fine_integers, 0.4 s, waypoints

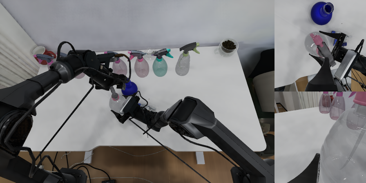R 345 164 79, 52 80 -30, 84 -54 0, 84. L 344 142 251, 13 -23 -96, -12 -97 22, 61. Camera 2 -1 850, 47 9 -88, 0 -100 -10
34484,16441,7891,-18934,-10380,-13940,8354,34435,14236,25104,29032,-1572,2063,6097

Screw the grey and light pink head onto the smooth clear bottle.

33789,16434,4677,-19276,-10725,-13492,4294,34063,15929,24082,30665,2468,639,6210
